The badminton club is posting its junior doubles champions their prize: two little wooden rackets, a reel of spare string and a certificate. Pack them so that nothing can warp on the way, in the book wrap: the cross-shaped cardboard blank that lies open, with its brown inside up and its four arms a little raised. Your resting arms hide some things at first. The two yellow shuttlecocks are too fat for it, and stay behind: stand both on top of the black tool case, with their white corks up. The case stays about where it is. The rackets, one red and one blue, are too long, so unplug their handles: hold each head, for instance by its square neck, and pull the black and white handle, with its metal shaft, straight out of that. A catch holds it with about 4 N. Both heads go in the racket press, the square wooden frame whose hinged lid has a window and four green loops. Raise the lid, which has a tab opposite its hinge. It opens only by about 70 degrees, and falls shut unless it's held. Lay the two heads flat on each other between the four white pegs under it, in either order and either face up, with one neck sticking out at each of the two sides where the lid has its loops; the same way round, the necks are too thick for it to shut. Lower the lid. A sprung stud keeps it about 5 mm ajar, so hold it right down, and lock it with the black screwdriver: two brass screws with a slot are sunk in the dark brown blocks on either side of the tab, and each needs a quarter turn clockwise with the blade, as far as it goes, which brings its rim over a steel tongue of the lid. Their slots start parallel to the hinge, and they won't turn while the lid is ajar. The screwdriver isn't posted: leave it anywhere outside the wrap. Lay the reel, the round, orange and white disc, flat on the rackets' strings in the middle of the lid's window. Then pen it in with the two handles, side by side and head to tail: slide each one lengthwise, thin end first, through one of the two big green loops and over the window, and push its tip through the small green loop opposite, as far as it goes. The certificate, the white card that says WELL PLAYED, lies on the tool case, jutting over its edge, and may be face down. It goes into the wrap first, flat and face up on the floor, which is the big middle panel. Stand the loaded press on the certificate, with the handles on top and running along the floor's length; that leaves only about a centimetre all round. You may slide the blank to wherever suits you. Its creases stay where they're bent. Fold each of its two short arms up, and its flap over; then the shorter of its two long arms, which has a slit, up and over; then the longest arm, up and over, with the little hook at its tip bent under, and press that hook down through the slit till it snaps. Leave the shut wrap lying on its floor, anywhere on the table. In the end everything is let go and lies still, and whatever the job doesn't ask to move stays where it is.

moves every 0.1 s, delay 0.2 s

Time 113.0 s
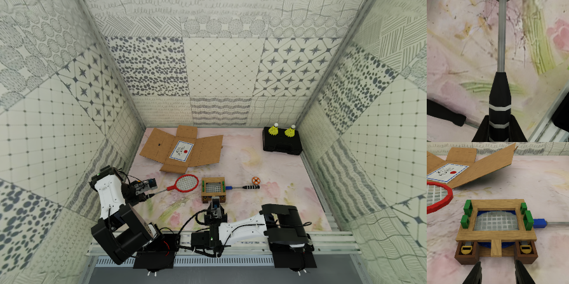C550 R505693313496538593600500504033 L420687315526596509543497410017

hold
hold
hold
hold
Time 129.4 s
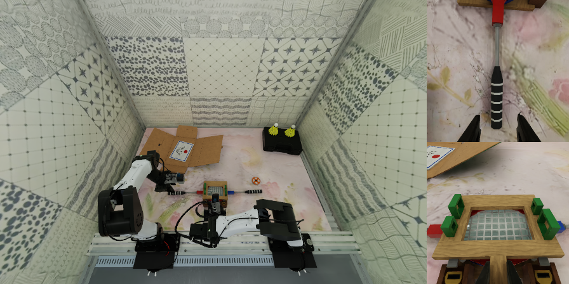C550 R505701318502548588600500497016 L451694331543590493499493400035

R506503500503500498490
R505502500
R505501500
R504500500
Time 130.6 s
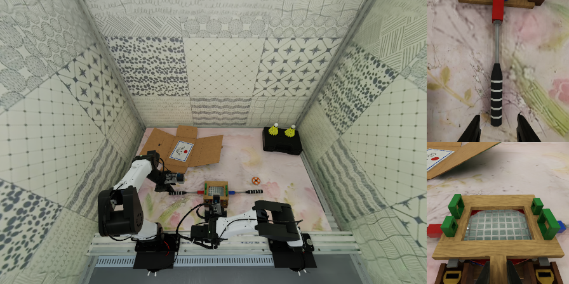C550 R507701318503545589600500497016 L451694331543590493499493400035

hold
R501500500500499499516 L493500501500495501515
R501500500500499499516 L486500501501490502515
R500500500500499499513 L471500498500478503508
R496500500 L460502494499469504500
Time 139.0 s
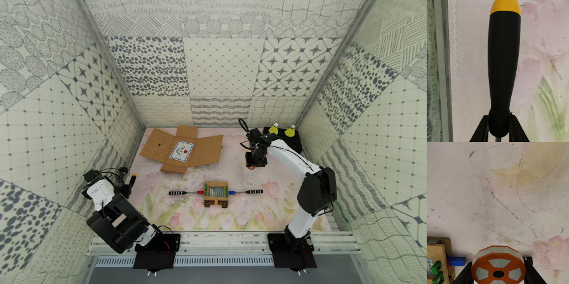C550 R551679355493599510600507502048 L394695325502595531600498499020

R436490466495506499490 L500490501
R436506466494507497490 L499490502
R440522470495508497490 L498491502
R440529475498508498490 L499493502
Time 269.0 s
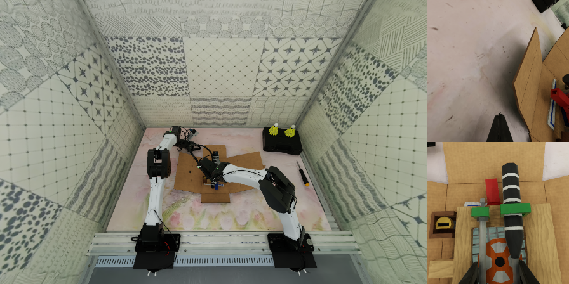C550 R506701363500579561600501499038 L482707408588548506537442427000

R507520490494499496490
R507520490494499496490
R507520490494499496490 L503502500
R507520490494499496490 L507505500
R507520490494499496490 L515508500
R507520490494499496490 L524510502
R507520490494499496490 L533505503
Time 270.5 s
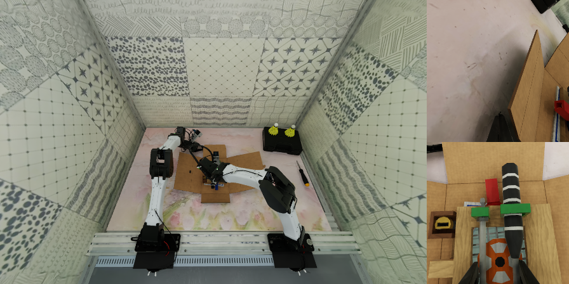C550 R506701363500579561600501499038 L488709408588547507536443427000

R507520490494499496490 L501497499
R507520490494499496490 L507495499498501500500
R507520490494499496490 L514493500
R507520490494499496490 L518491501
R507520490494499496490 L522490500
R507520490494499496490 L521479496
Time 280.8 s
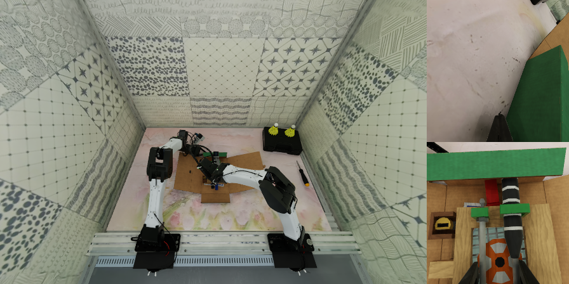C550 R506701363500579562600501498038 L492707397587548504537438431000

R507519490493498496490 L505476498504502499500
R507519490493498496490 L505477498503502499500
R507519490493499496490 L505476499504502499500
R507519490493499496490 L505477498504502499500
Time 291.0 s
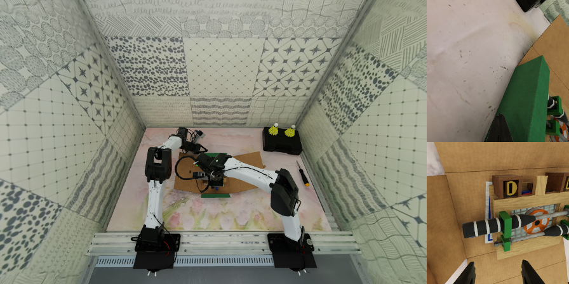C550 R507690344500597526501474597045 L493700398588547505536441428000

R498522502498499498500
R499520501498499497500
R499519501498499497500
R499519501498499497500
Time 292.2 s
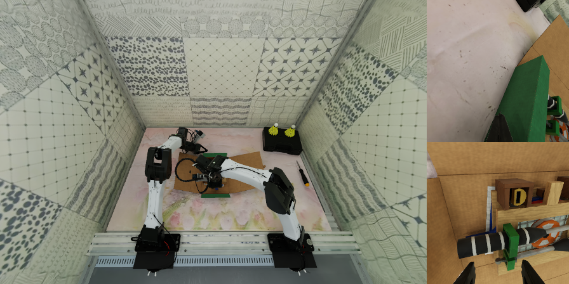C550 R506695345501597525500475597045 L493700397588547505536441428000

R500478480507500500478
R500466471510501502500
R499465458509501502500
R500469453508502503500
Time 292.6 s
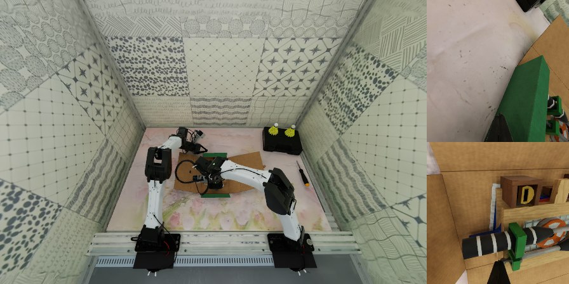C550 R507695340503596526498474596000 L493700397588547505536441428000

R503483454506503502500
R506495456504504501500
R505508468503504501500
R502515480504505503500
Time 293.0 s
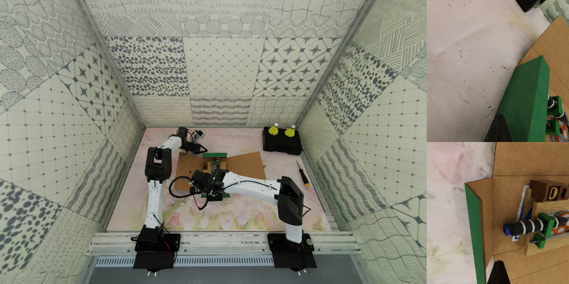C550 R506691324502595530496470595000 L493700397588547505536441428000

R499519493505505504500
R496519501505504505500
R492515504505503506500
R492513505505502505500
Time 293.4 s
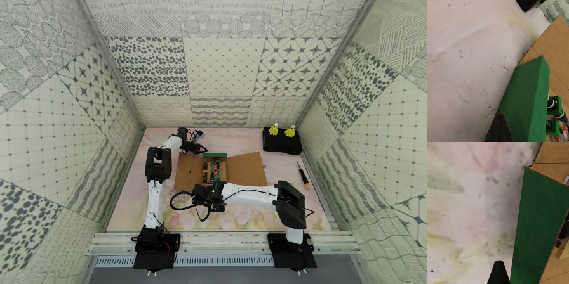C550 R509700318504596529497471596000 L493700397588547505536441428000

R493507507504502503500
R495502508504501502500
R497497513503501501500
R498492517503501501500
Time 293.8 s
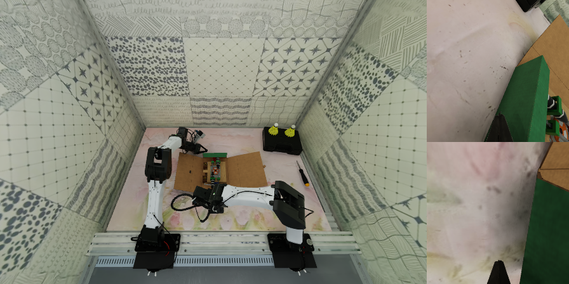C550 R507704319501595530499470595000 L493700397588547505536441428000

R499489521503501500500
R497486523503500501500
R496486523
R496487524
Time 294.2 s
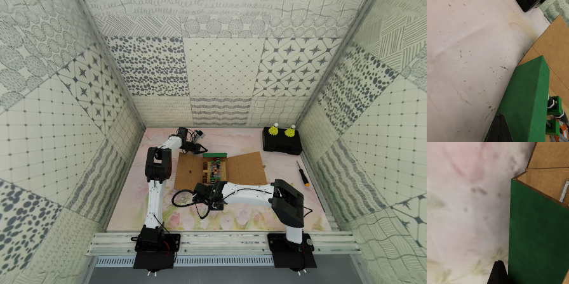C550 R507703323501595531500469595000 L493700397588547505536441428000

R496489524
R496491521
R497491515
R497490510
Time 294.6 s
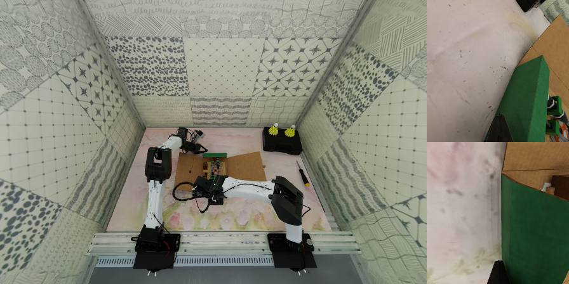C550 R507701329501595531500469595000 L493700397588547505536441428000

R497482506
R497473504
R497470509
R498470514
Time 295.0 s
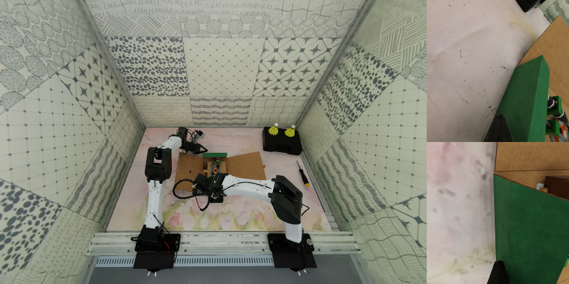C550 R507699330501595531499469595000 L493700397588547505536441428000

R500475520
R502481524
R503490517
R501495509
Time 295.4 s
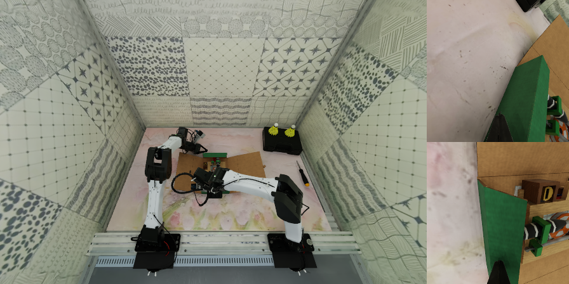C550 R506692335499595532501468595000 L493700397588547505536441428000

R500502504
R500506504
R500511504
R500515504
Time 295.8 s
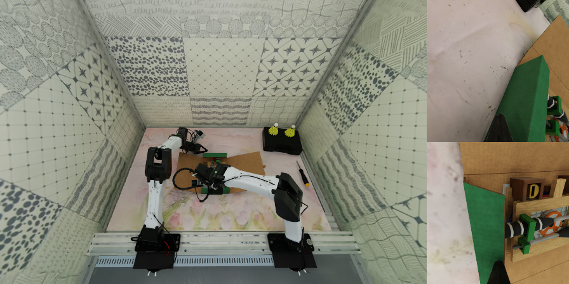C550 R506692337500595532500468595000 L493700397588547505536441428000

R501515503
R501514502
R501512501
R502511500
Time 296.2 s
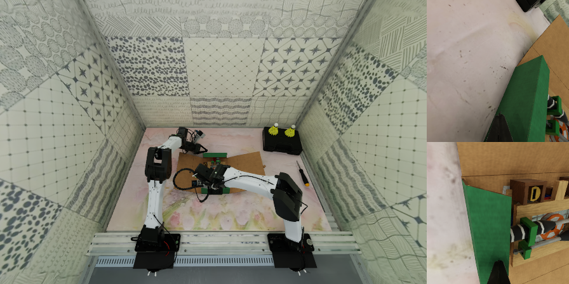C550 R506694337499594533500467594000 L493700397588547505536441428000

R502510500
R502511500
R502510500
R503510500
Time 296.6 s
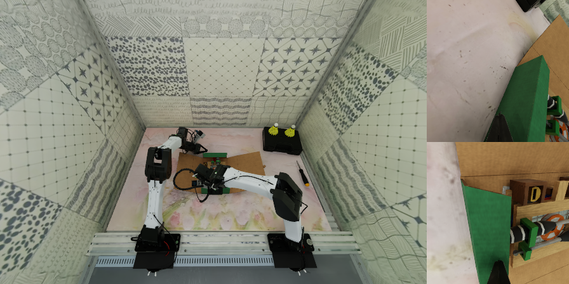C550 R506694338499594533500467594000 L493700397588547505536441428000

R502508499
R502506499
R502505499
R503505499
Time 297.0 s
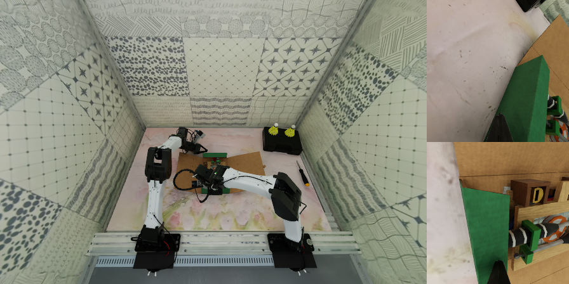C550 R506695338499594534500466594000 L493700397588547505536441428000

R502498499 L499494501
R502491499 L499488503
R500477500 L493469508503500500500
R499463501500500500500 L488451513506501500500
R499460501 L473446505508501500500
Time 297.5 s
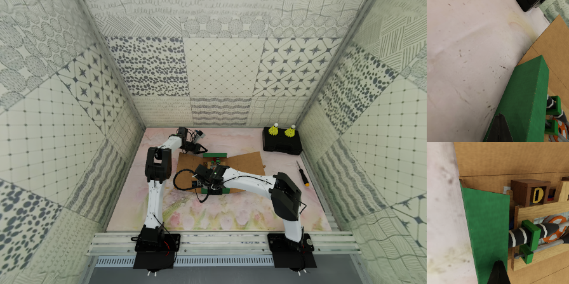C550 R506695338501594533500467594000 L493699398588547504536440428000

R501463500501501502500 L459450492507502501500
R508451506500506507534 L450458477507503502500
R511433513499511514534 L448455473510504502500
R526420517496518518521 L447460467515505501500
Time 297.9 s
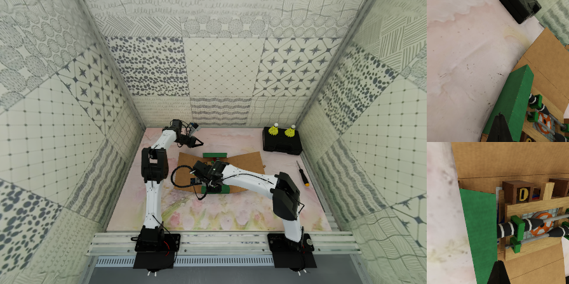C550 R505689338501595532500468595013 L483685400587548509537447424000

R542416514492523519500 L447469462517506501500
R559432504486526515500 L446484455518506501500
R567451496480528512500 L447493452519506501500
R569469494476530513500 L452502454523507501500
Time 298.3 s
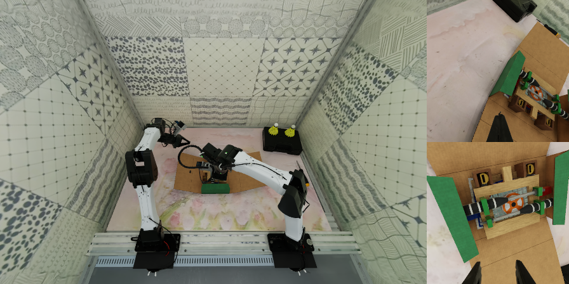C550 R516670348493596528525475593034 L463675391586548516537461416000

R568477497475533517500 L456504459528507502500
R564477502478535522500 L465520464527506503500
R561477503481535525500 L473534468524506503500
R555479502484534528500 L481545468520505502500
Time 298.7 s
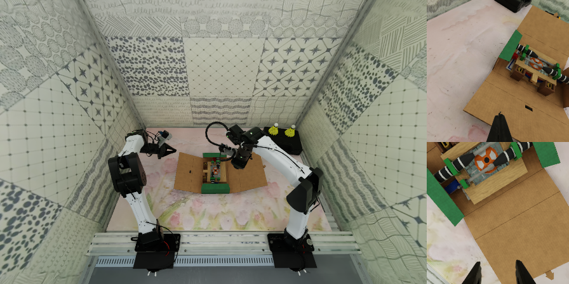C550 R541667354489599507559501581034 L447679377585547524536480409000

R551482503487533529500 L485549467518504501500
R546492504488533529500 L490539471514503500500
R543501507488532527500 L494527478512503500500
R539513508486532526500 L498511491509502499500
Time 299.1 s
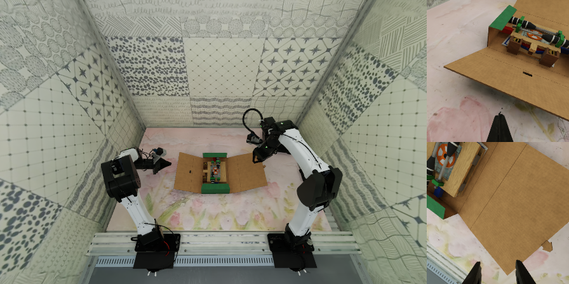C550 R564668359467594498582529549034 L441695364585544527534491406000

R537522511484531525500 L500505496505502498500
R526523510485526522500 L501501499502501498500
R517518508488520518500 L501501498
R503501505495512512500 L501501498499500497500
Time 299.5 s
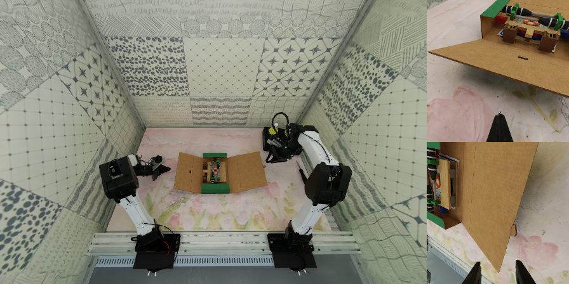C550 R581679362447585497584553510034 L440698362585544529532500405000

R495489503500506508500 L501501498498499497500
R491486501501503506500 L501501497498499497500
R491487500501502504500 L501502497497499497500
R492488499501501504500 L501502497497500498500
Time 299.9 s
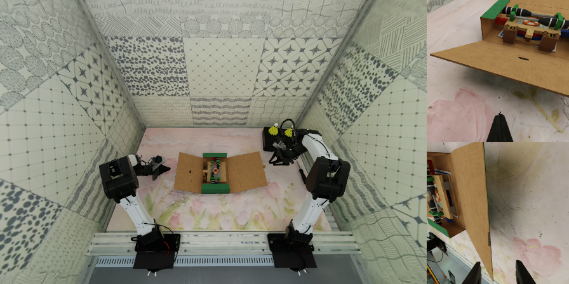C550 R584682363441580498581559500034 L440697363585543530532502405000

R493488499501501503500 L502503497497500498500
R494489498 L501502498
R496490498
R498491498
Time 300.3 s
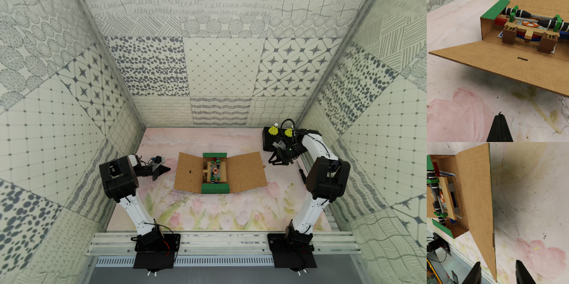C550 R583681363439579499579561499034 L441698362586542529532499405000

R499492498
R499493499
R500495500
R500498501
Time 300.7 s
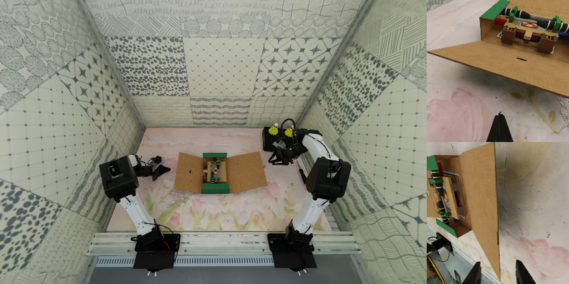C550 R582680363438578499578562498034 L441698362586541529532498405000

hold
hold
hold
hold
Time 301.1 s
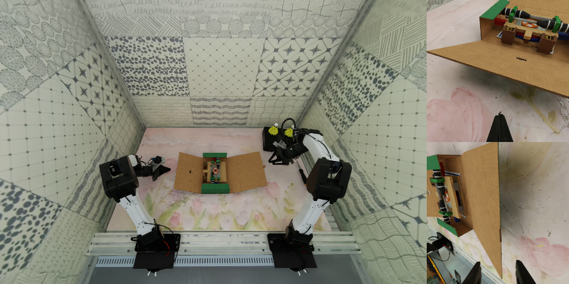C550 R582679363438578500578562498034 L441698362586541529532498405000

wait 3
R499504500 L503501501
R497507500 L507503502
R494513500500499501500 L518508502
R492519500 L527512501
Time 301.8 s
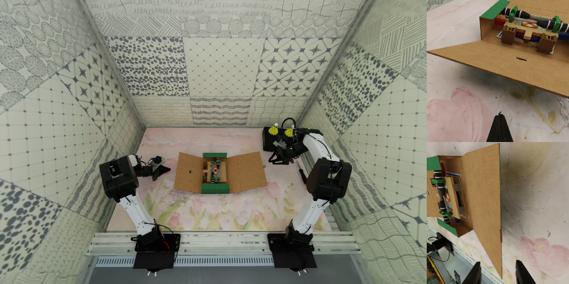C550 R582679363438579500579562499034 L441698362586541529533498405000

R490523499499499502500 L529510502
R488523500 L522503507505499503500
R488521501 L509495512507498503500
R488521502 L503492511507498503500
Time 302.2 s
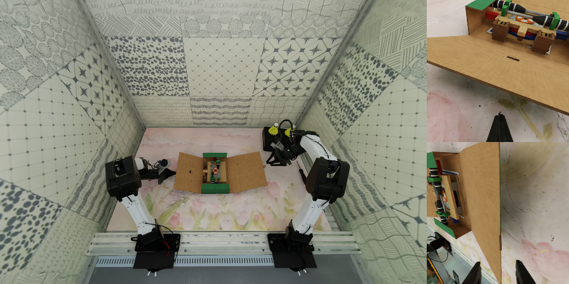C550 R579683362438578498578562500034 L450705359587542525531492405000

R491517502 L501491510506499502500
R493514502 L502491506505500502500
R496510501 L502491504505500501500
R498507501 L502491504505500501500
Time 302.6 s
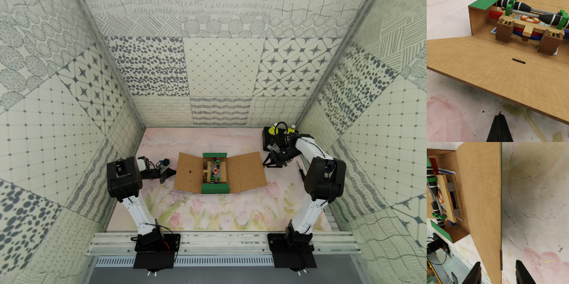C550 R576687363437578498578563500034 L449705361586542528533494406000

R499506500 L502492503504500501500
R499505499 L502495502
R499505498 L501498501
R499505498
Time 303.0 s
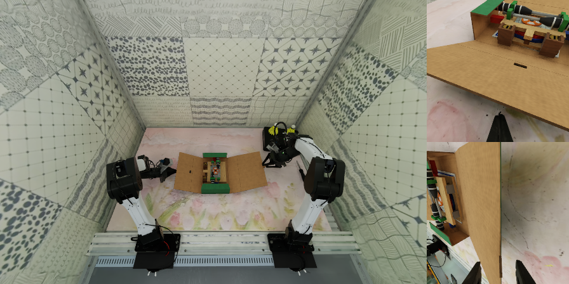C550 R576688363438578499578562500034 L450703362586542530533499406000

R499505498
R500503499
hold
hold
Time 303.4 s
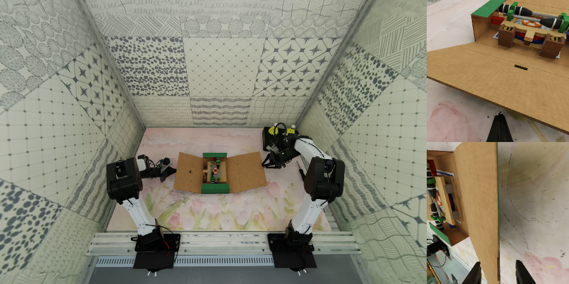C550 R575689363437578499578563500034 L450703362586542530533499406000

hold
hold
R500500500500500500467
R500500500500500500467
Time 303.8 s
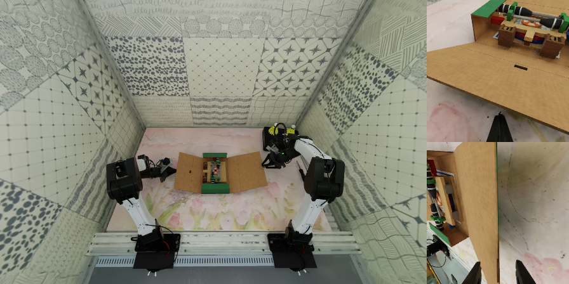C550 R575689363437578499578563500034 L450703362586542530533499406000

R500500500500500500487
hold
hold
hold
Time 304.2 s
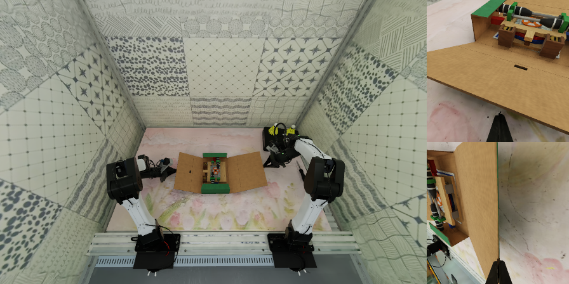C550 R575689363437577499578563500003 L450703362586542530533499406000

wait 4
R500500500500500495499 L504494499
R500499500500500491499 L509488499499500501500
R500499500500500480499 L519473499499500503500
R500498500500500472499 L526462501499500505500
R500497500500500466499 L531458503499500506500
R500497500500500463499 L534460503498499506500
R502497500500501462499 L538468503496497505500
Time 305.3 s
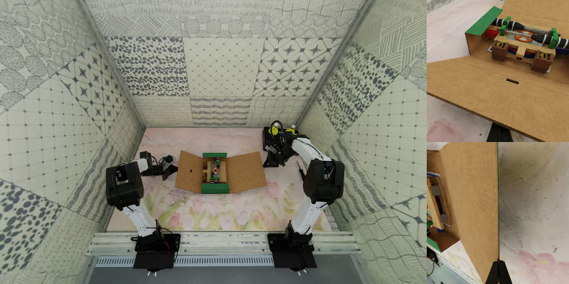C550 R574689363455589499589545500003 L458691361586544528531500405000

R504497500500501461499 L541473504496496505500
R506496500500501461499 L545480506496495505500
R507496500500502461499 L547484509497495505500
R509499502500501460499 L546491511498494506500
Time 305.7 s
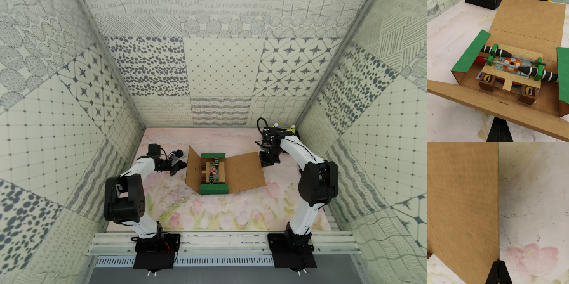C550 R572688362489599499599511501003 L473681359585548524528498404000

R510500503500501459499 L544496512500494506500
R510500502500501459499 L540503513501493507500
R510500502500501459499 L537507514501493508500
R509499501500501461499 L533515515502493508500
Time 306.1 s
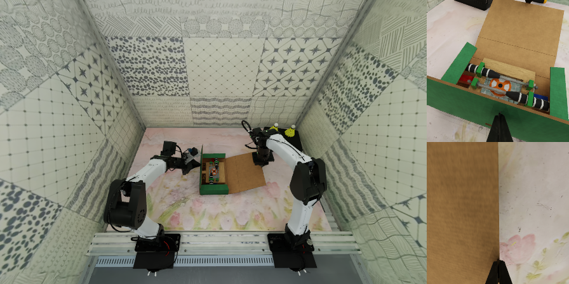C550 R571687363526597500597474502003 L489680358582553521528495404000

R509499500500502463499 L530523517502494509500
R509499500500502473499 L524528518502494508500
R509499499500502481499 L518529518502494508500
R509499499500502489521 L512526517503495507500
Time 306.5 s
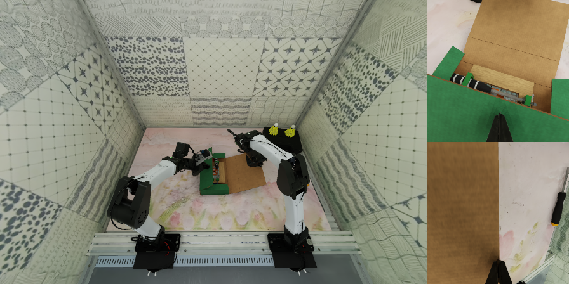C550 R571688363556583501583444502003 L500686358578560520529494404000

R507498499500502492521 L509525517503495506500
R506497501500500493515 L505527516503496506500
R504496502501498493500 L503528515503496507500
R497489503508491494500 L500527514503496507500
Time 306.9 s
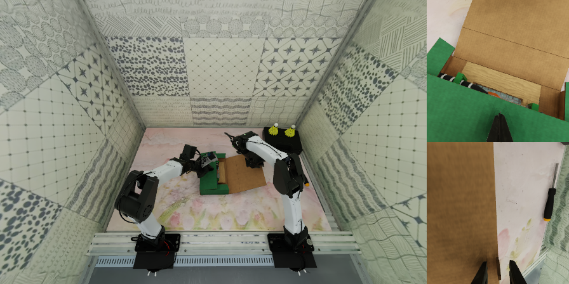C550 R572688362559581500581441499022 L504692359575563519530494405000

R491481504515486494500 L499525513503496506500
R489478504517485495500 L498515512503496506500
R490473510518486497500 L497510509502496506500
R496468518512489504478 L496500508501496506500
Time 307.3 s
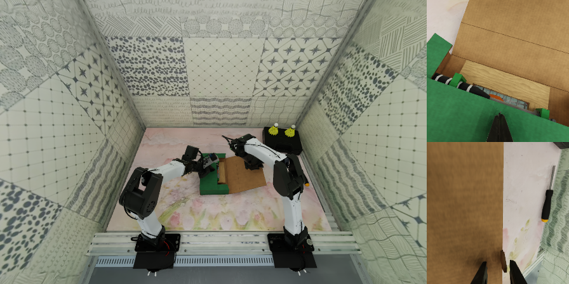C550 R569687360561578509578438503022 L505695360574564520530495405000

R501466521504491508478 L496489508501496506500
R508470511489489514493 L492488507502497503500
R516474499477487519500 L488488507504498500500
R521484482467482524500 L471488507508502489500
